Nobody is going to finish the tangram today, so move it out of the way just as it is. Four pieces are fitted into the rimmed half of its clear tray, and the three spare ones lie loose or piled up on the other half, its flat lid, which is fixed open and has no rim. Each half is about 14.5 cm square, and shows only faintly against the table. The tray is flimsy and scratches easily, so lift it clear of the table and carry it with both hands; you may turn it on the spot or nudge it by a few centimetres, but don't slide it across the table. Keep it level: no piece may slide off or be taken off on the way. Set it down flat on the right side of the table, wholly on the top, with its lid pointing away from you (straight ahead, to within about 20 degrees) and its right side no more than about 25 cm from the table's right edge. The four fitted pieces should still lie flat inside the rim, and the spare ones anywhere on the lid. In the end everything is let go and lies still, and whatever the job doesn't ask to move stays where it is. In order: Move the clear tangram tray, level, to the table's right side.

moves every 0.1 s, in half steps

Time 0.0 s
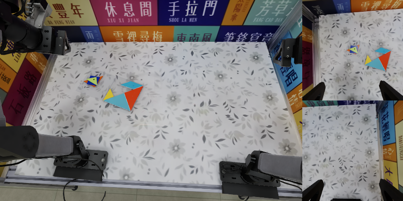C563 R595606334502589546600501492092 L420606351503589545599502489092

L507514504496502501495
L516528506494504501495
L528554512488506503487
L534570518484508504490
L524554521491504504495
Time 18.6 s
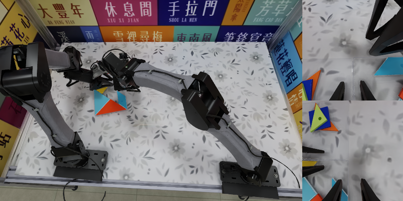C563 R463672361480587545597513519032 L447677365574566514517501401028

R491522498502504493500 L500498494
R489522499502504493500
R491522496500502494500
R495520497500502494500
R499516496500502494500 L499498504
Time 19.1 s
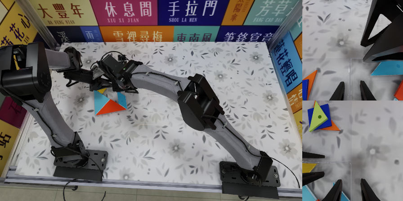C563 R461675362480587545597513519032 L448677364574566512517499401028

R501512496500502494500 L499498504
R501510496500502494500 L500498506
R501510496500502494500 L500498506
R501510496500502494500 L499498504
R503510495500502494500
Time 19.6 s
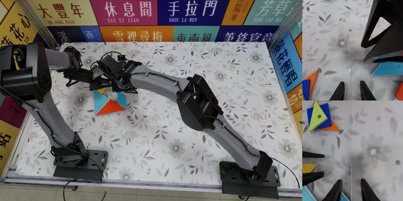C563 R461676361481587545597512519032 L448677364574566512517499401028

R505508495
R503502497
hold
hold
hold
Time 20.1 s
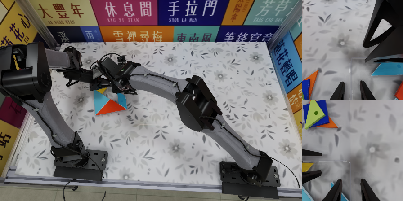C563 R462676361483587546598510518032 L448677364574566512517499401028

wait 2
R496506501 L499506502
R494512501 L497512503
R494512501 L497512503
R494514500500502500500 L497516503
R492512500 L497522503502502500500
R492508500 L497522503
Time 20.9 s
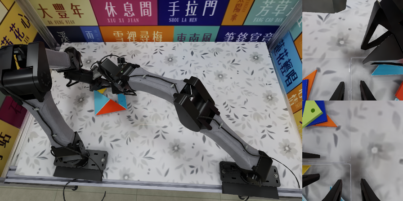C563 R461679361483587545598510517032 L447678364574566511517498401028

R496508499 L497522503
R498510499 L495520505
R498506500 L495516505
R498506500 L497516505
R498506500 L497514503
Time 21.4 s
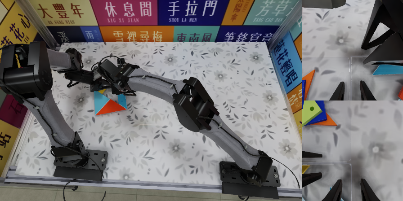C563 R461679361484588545598509517032 L447679364574566511516499401028

R498506500 L497512503
R498506500 L497512503
R498506500 L496512501
R498506500 L496510501
R498506500 L498508499
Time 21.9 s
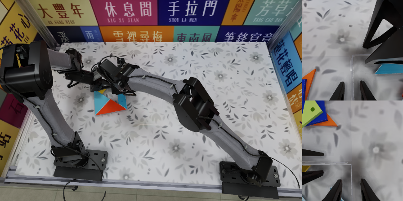C563 R460679361483587546598510517032 L447680365574566512516500401028

R500508500 L500504498
R501508498 L501504496
R501506498 L501504496
L501504496
R498496500 L501504496
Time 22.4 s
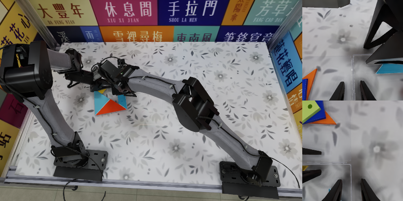C563 R461681361483587546598510517032 L447681365574566513516501401028

L501504496
L501504496
L501504496
L501502496
L501504496
L501502496
L501502496
L501502496
L501502496
L501502496
L501502496
L501502496
R500500500 L501502496
R500502500 L501502496
L501502496
L499502496
L499502496
L499502496
L499502496
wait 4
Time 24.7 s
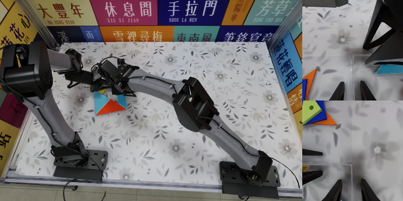C563 R460680361483587546598510517032 L447681365575565513516501401028

R502504500
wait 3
R500504500
R500506500
R502506500
R502506500
R502506500
R502506500
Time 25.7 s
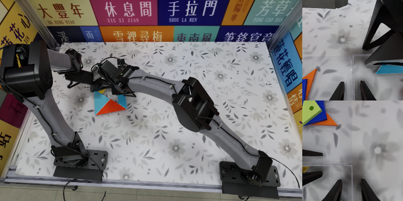C563 R460681361483587547598510517032 L447681365575565513516501401028

R503506497
R503506497
R501506498
R501506498
R501506498
R501506498
R501506498
R501506498
R501506498
R501506498
R501506498
R501504498
R501504498
R501502498498502500485 L500500498498502500489
R502500500498502500485 L500500498498502500489
R500500498498500500485 L500500498499502502485
R501500498498500499492 L500500498499502502491
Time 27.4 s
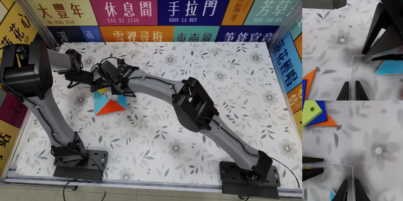C563 R460681361482587547598511517012 L447681365575565513516501401011

R504500499498500499493 L498500499499500502493
R503500497
R501502498498500499493 L496500499499500502494
L498500500
R497502497
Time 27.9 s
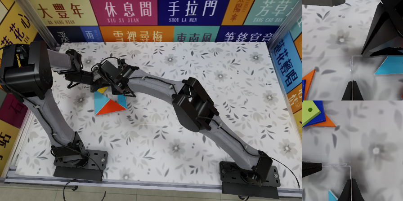C563 R461680362484587547598509516003 L447681365575565512516500401003

R497502497
L496500501
L496500501
R500496498 L496496501
R500492498 L496492501
R500488498 L496488501
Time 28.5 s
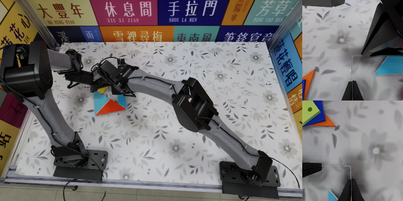C563 R461680362484587547598509516002 L447681365575565512516500401002

R498484500 L498484500
R498484499 L498484500
R498484499 L498484500
R498484500 L496484501
R498484500 L496484501
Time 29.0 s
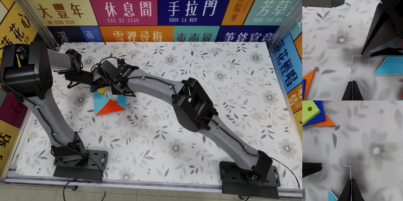C563 R460680361484587547598509516002 L447680365575565512516500401002

R498484500 L496486501
R498486500 L499486502
R498486500 L499488502
R499488502 L501488504
R501490504 L501490506
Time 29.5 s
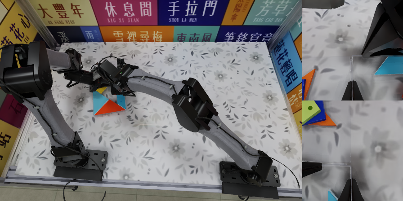C563 R460680361483588545598510516002 L447680364574567511516499401002

R501490504 L501490506
R501490506 L502492508
R501490506 L502492508
R501490506 L502492508
R501492506 L502492508
R501492506 L502492508
R501492504 L502492508
R501492504 L502492508
R501492504 L502492508
R503492503 L504494507
R502492501 L504494507
R500494502 L502494508
R502494501 L502494508
R503494503 L502494508
R502494501 L502494508
R502494501 L501494506
R502496501 L501494506
R502496501 L501496506
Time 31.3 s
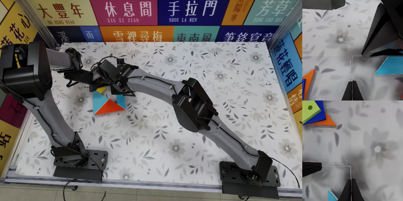C563 R460680361484587546598510516002 L447679364574567511516499401002

L501496504
L501498504
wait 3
R499484496 L500484502
R499470496 L500468502
R507456494 L510454498
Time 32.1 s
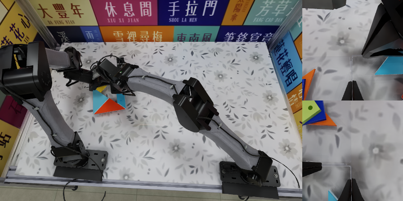C563 R460677361484587547598510516002 L447677365574566512516500401002

R516446492 L517446496
R533456485 L534456489
R544470478 L546470484496502499498
R557490473494502501499 L561490480
R562504470 L568504476496502501498
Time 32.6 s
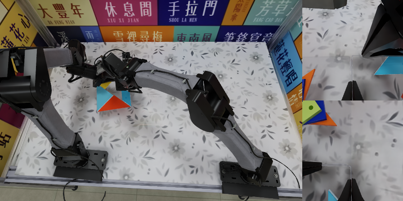C563 R470668358485586548599509514002 L457668362575565509513500401002

R567514471495500503499 L574512475
R570514476497500503499 L576512481499498502498
R556514484 L561512489
R558516485497498505499 L560512491503496505498
R560516485497498505499 L564512490503496505498
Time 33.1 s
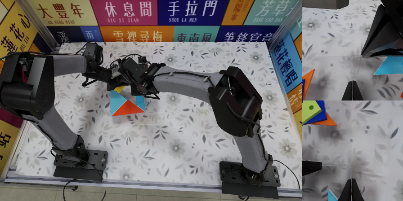C563 R485668352487587548599508512002 L472668356576564505509497400002

R554516486 L558512492503496505498
R559512487497498503499 L562510491503494503498
R563514486499498502499 L565512490505496503498
R558516485 L560512491505494505498
R563514486499500502499 L564510492505494503498
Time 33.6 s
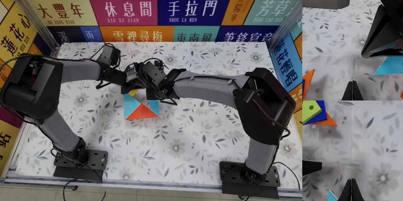C563 R500668347488587548599508509002 L487668351576564503506497400002

R565512488 L568510493505494503498
R559514489 L561510495505494503498
R564514486496500501499 L566512493505494503498
R569514487 L571514494505496503498
R565516488 L565514496505496503498
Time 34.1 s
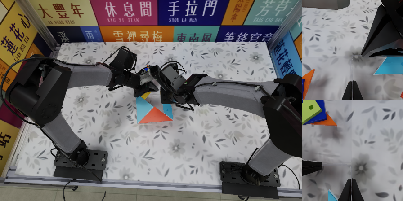C563 R514667342488587548599509509002 L501667347576565502506497400002

R571518488498502500499 L574514498504498501498
R578518489 L580516498506498500498
R572518490 L574516500506498500498
R576514489498502499499 L578514499506498499498
R578514489498504499499 L580512498506498499498
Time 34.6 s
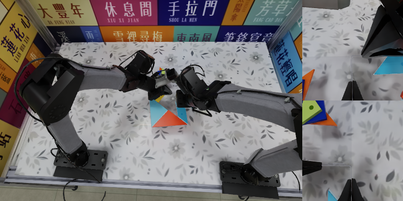C563 R528667338488587548599510507002 L515667343575566501504496400002

R571516488 L576514499506498499498
R577514487 L580514496506500499498
R579514486497504497499 L581514496506498499498
R573514488 L578514497508498498498
R577514485 L580514496508500498498
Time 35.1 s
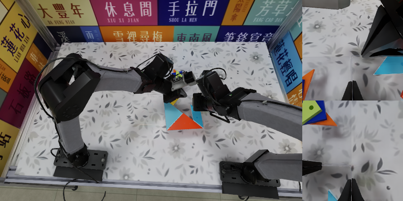C563 R543667334488586549599510505002 L530667339575566500502497400002

R582514481497504497499 L585514493506500499498
R578516482497504497499 L581514494
R579516478495504497499 L582516490
R579516478493502498499 L581516488504498499498
R573516477493502498499 L578516489
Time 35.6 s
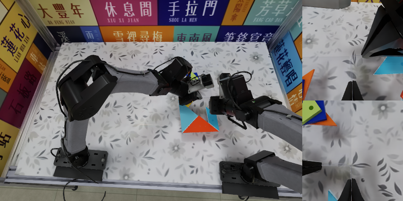C563 R558667331490586551599510503002 L545667336576565499500498400002

R576516474493502498499 L579516486502500500498
R578518472493504498499 L582518483
R572518474493504498499 L577518487
R572518474491502498499 L577518485502500500498
R574516475491500498499 L579516484
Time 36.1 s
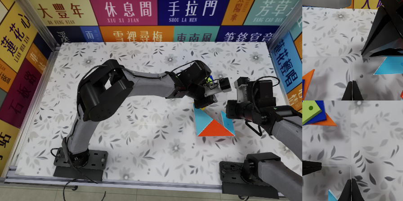C563 R573667327492586551600510500002 L560668332576565497498498400002

R572520475493500498499 L577520487
R566524475493500498499 L571524486504500501498
R548532479493500498499 L555534490
R540538486 L547538496
R525544492 L529544501506498499498
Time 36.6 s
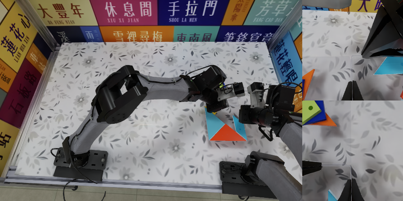C563 R583671322492587549599511497002 L570671327575566494496495400002

R516544500 L521546509508496498498
R513532509 L516538514509496496498
R512526515503498495499 L518532516511496495498
R514522515505498495499 L519530518513496493498
R514524515504498493499 L519530518514496490498
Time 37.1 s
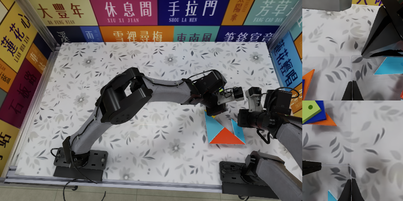C563 R583676321491588547599512498002 L570676326573568493496493400002

R514518515504498493499 L519524518514496490498
R514518515504500493499 L519522518514498490498
R514518513502500493499 L519522518514498490498
R513520511503500495499 L518524516514498490498
R513518511503500495499 L518522516514498490498
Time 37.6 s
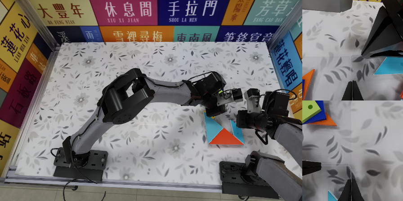C563 R583679321491587548599511498002 L570679326573568493497493400002

R513512511503500495499 L518518516514498488498
R513510511 L518514516514498488498
R513508509 L518514514514498488498
R513508509 L518514514512498489498
R513508509 L516514514512498491498
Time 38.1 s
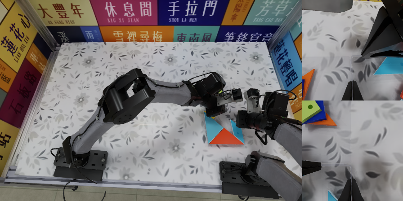C563 R584680322492587549599510499002 L571680327574567494497494400002

R510504508 L516512513512498491498
R506502507 L511508512511500493498
L508506508509500494498
L506504509507500496498
L504504507508500498498
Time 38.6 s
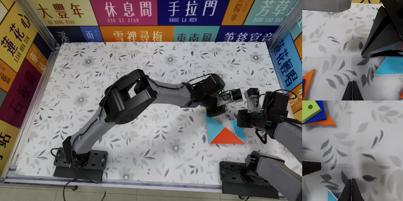C563 R585680323494587549600507499002 L572680328576565496497497400002

R498502499 L502504508
R495502497 L500504506
R495502497 L500504506
R493502498 L500502506
R493502498 L497502505
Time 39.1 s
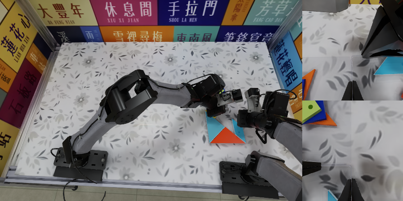C563 R586680323495587549600507499002 L573681328577564496497498400002

R493502496 L497502505
R493502498 L499502502
R493502498 L499502502
R493502496
R493502498 L499502502
R493502498
R495502495
R495500497 L499502502
R495500497
R495502497
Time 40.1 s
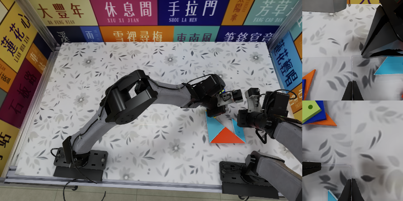C563 R586680323495587549600507498002 L573681328577564497496500400002

R495500497499500502514 L498500500498498500514
R497498497499500502508 L498498500498498500507
R495498497498500500514 L498498499498498500514
R495496497498498500507 L500494494496502499507
R497492497498498500516 L500492492494502500516
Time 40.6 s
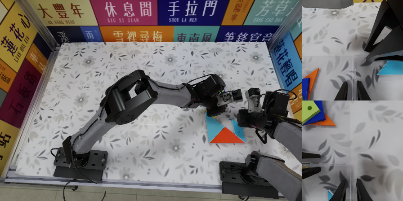C563 R586680323495587549600508497021 L573681329576565500498502400020

R498488499498498500511 L500488492494502500511
R496476499500498500505 L499476490494504500506
R496464501 L499464490494504500500
R499446502 L499446490494504500500
R501430512 L501428489493504498500
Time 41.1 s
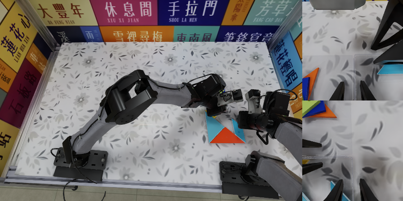C563 R585679320494589545600509496028 L572681329575566500498502400028

R506402517510496498533 L493394489493502498533
R510384514510496498533 L485358489495502495533
R521378501508496498538 L464336495496502491538
R516412496506494499522 L470356497495502489522
R517418485504492499512 L450374498494504491512
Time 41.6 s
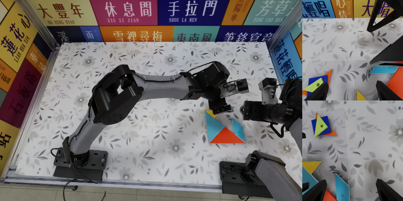C563 R590663320497589546599508493082 L571662330577564502499504400082

R514434480502488501500 L435424496492504500500
R521426486508488500500 L425452488489506505500
R510440498512486499500 L444464483488506503500
R495456503512484497500 L465466478487508499500
R490464509512484497500 L480468476489508497500
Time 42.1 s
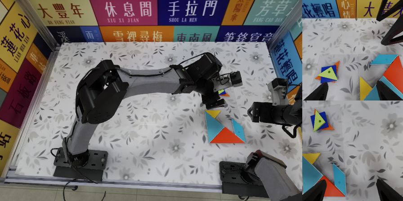C563 R593658316495590543599509492083 L563657332575566503500504400082

R493464514514488497500 L481470476489508497500
R496462517516490496500 L482470478489506497500
R497460521517490496500 L484468477489506497500
R499466519516492496500 L487468483491506496500
R499478513510494498500 L493476489493504496500
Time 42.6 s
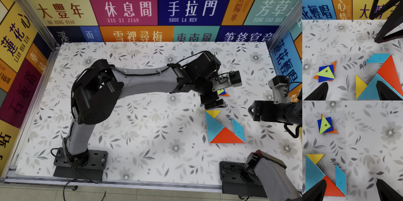C563 R592654317494588547600508497083 L561653330576565499497501400082

R500492506 L497492495
R501498504 L497506497
L498510499
L500508500
L500506502
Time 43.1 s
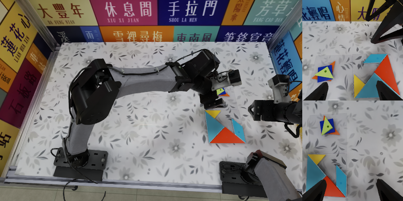C563 R592653318493588548600508499083 L561652329576564496496499400082

L500506502
L500506502
L500504502
L502504501
L502504501
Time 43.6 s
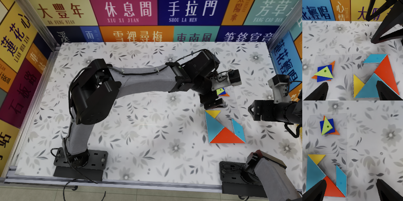C563 R592653318493588548600508499083 L561652329576564496496499400082

L502504501
L502504501
L502504501
L502504501
L502504501
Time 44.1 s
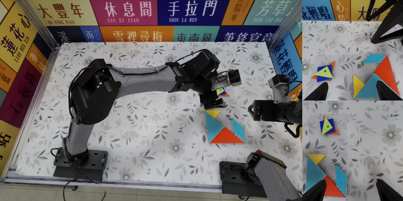C563 R592653318493588548600508499083 L561652329576564496496499400082

L502504501
L502504501
L500504502
hold
hold
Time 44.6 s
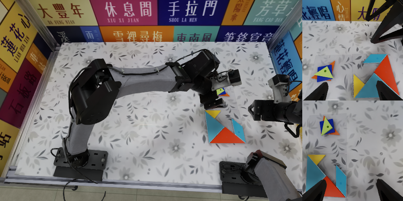C563 R592653318493587548600508499083 L561652329576564496496499400082

done
